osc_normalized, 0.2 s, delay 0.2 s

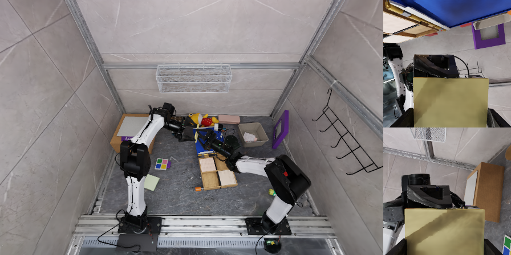R 379 25 242, 58 81 5, 18 -6 -98, 75. L 386 44 248, -15 -93 -35, 96 -22 18, 75. Camera -122 54 892, 65 1 -76, 1 -100 0

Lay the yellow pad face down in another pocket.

[-0.006, 0.007, 0.001, 0.000, 0.000, 0.000, 0.25, 0.000, 0.000, 0.000, 0.000, 0.000, 0.000, -1.00]
